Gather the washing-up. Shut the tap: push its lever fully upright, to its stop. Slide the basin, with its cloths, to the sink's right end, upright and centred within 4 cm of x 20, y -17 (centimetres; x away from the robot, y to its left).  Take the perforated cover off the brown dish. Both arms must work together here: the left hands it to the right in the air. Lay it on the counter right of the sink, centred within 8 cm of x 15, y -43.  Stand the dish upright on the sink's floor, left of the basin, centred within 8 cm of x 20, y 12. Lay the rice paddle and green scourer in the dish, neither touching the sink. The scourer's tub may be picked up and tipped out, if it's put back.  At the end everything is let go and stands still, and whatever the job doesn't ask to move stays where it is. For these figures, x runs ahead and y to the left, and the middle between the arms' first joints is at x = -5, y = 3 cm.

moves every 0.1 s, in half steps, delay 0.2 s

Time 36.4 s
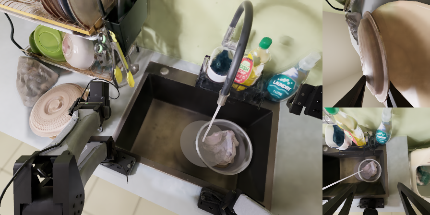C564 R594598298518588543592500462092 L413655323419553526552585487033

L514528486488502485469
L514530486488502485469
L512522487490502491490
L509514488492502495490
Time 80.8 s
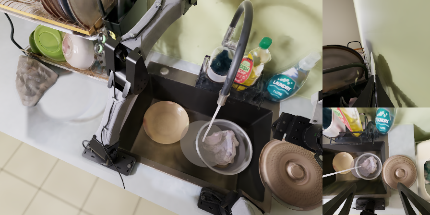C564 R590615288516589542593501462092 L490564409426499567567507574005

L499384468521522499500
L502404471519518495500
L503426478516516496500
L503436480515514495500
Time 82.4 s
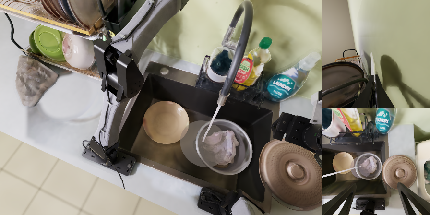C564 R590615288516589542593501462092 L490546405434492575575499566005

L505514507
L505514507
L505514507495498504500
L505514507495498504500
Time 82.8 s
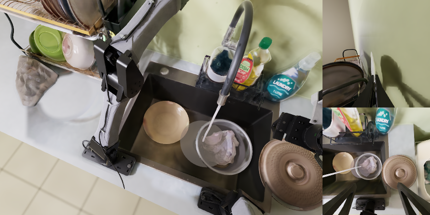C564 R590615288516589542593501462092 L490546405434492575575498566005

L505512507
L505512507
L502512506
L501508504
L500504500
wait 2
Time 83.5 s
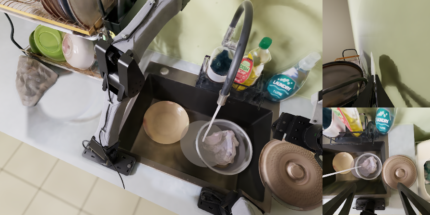C564 R590615288516589542593501462092 L491547405434492575575500566005

hold
hold
L513502483499506498490
L526500465497514497496
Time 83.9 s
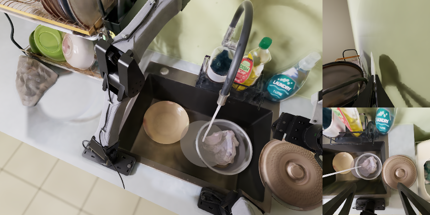C564 R590615288516589542593501462092 L491547405434492575575501566005

L547522430489532498500
L554524389485546495500
L532540371481552494500
L513556378478554491497
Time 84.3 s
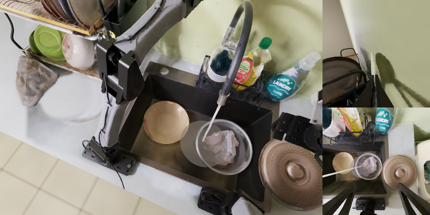C564 R590615288516589542593501462092 L501559397446499584583516553004

L500594400469550496497
L501626419463548503497
L509646424458548507497
L516646422458548507497
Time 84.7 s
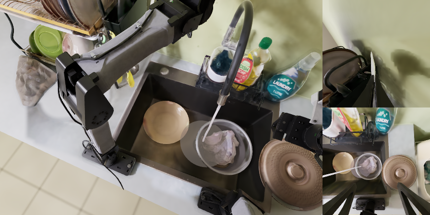C564 R590615288516589542593501462092 L502571383465511593592525531004

L516634420460546506497
L514626421461544504497
L515624422462542505497
L517626424460540506497
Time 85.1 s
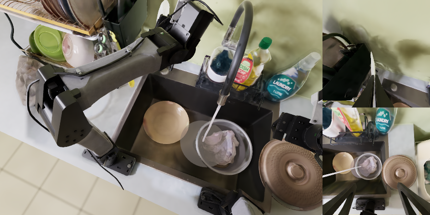C564 R590615288516589542593501462092 L505601370487537592590542496004

L522630424458540509497
L524632425459540511497
L525632427460540514497
L527632428460540514497
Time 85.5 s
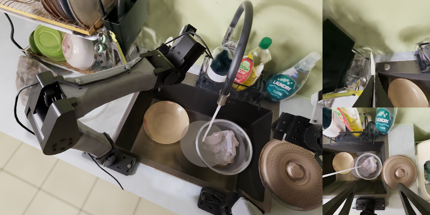C564 R590615288516589542593501462092 L508623361498555583584547471004

L531634432459540517497
L534644435458542519497
L535654438459542521497
L539652443460544519497
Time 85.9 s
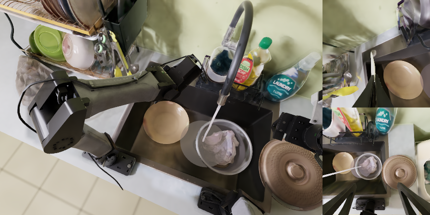C564 R590615288516589542593501462092 L511649349504576565566547441004

L542642451465542515497
L544634457467540510497
L542624464472534506497
L538620469474530505497
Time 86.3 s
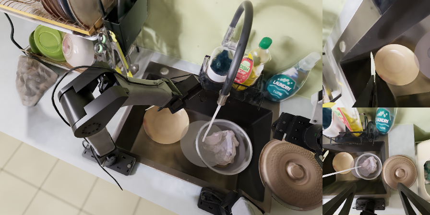C564 R590615288516589542593501462092 L514675341503589545546539420004

L533610480479522501497
L532602488484518497497
L536588500488512491497
L540580511491508488497
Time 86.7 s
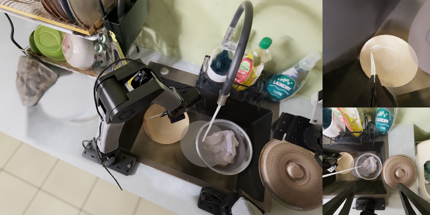C564 R590615288516589542593501462092 L515696335499595531534530411004

L541556515495506487497
L535538515500502487497
L526512514502500487497
L520500514502498489497
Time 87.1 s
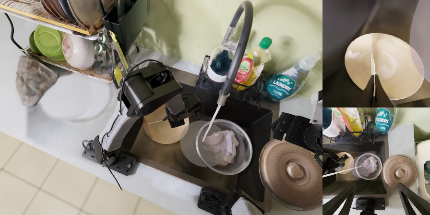C564 R590615288516589542593501462092 L518706335500596528530526408004

L515494512503498490497
L512496510501498491497
L510496511502498493497
L510496509502498493497
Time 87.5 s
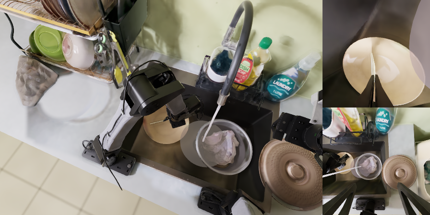C564 R590615288516589542593501462092 L519707336502596528531526408004

L507496508
L506496506
L503498503
hold
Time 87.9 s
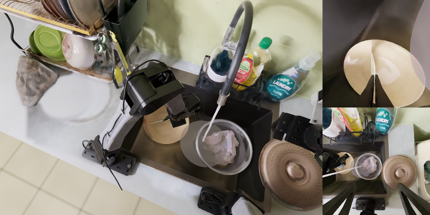C564 R590615288516589542593501462092 L520706337504596529532526409004

hold
hold
hold
L499498498498500501540
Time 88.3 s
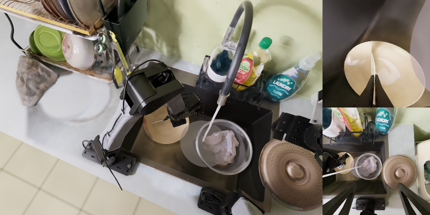C564 R590615288516589542593501462092 L520706337505596529532526409004

L499498498498500501540
L499498498500500500534
L498498501500500500509
L498498501500500500505
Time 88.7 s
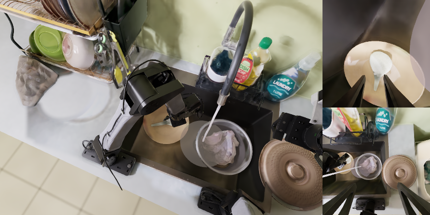C564 R590615288516589542593501462092 L520706337505596529532526409048

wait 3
L499476498
L499456498
L502414499501502497500
L502380499504504492500
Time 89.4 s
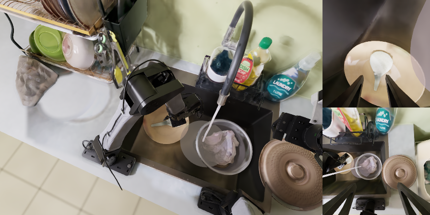C564 R590615288516589542593501462092 L520705337505596529532526409050

L503354497509506484500
L495348493510510480500
L491350493507514478500
L492352496504518477500
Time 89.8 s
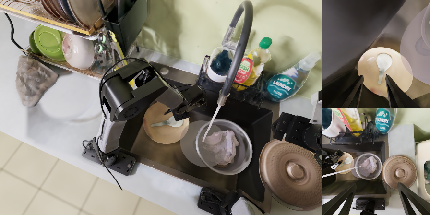C564 R590615288516589542593501462092 L524679339519592536533528410050

L498354501497522475500
L506352504493526475500
L517344513489530470500
L526336514487534469500
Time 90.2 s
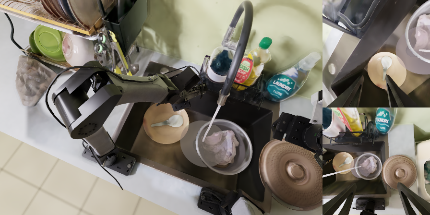C564 R590615288516589542593501462092 L524658341533588536531526409050

L531338510482540468500
L537340503478546468500
L558366496471558472493
L580402492464566477493
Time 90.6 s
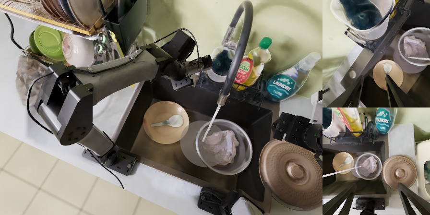C564 R590615288516589542593501462092 L530625351556579526521517404049

L595470481458572490489
L595514468457570499492
L568528458465558502493
L546522456471544502500
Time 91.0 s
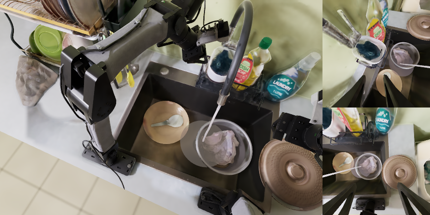C564 R590615288516589542593501462092 L545617356565576498492504400037

L520510455479530501500
L513500459485520499500
L509504465487514500500
L509508471489510500500
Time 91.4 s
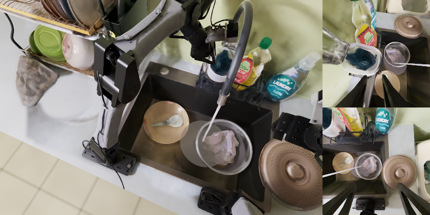C564 R590615288516589542593501462092 L548618354564576486481498402035

L511506477491508499500
L511508479491508499500
L511508483491506499500
L507508489494504500500
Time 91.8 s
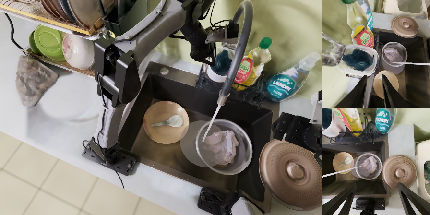C564 R590615288516589542593501462092 L548618352564575483478496403035

L503504497
hold
hold
hold
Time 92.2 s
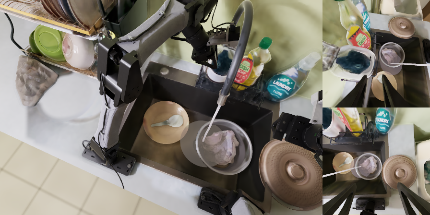C564 R590615288516589542593501462092 L549619350563575480476494403035

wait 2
L511510496
L524520489501502502500
L539534479502504506500
L550548480502504506500
L547556489503502508500
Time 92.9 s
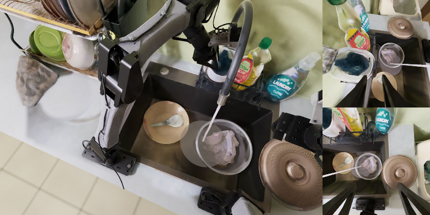C564 R590615288516589542593501462092 L553620347562575476472493404035

L539558501505496507500
L523558511505494507500
L516554515506492504500
L511548519505492502500
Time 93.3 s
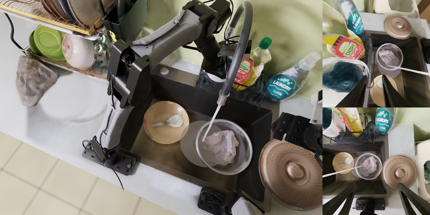C564 R590615288516589542593501462092 L559627343560576474469492405035

L511546517505492502500
L508534516507492502500
L502532512504492505500
L500524511504492505500
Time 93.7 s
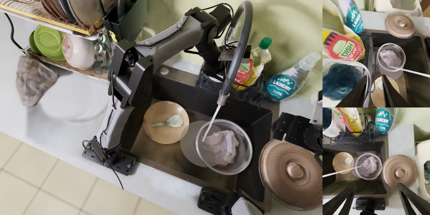C564 R590615288516589542593501462092 L560631344561575475469493405035

L500514513503492503500
L500514511503492503500
L500514511503492503500
L500510511505494502500
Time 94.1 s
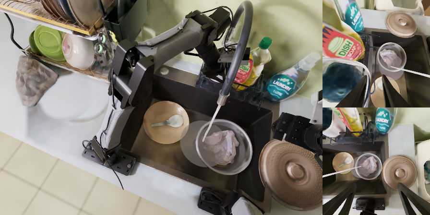C564 R590615288516589542593501462092 L560633344560576475470492405035

L501500508
L499496504
L500494500
L499492498
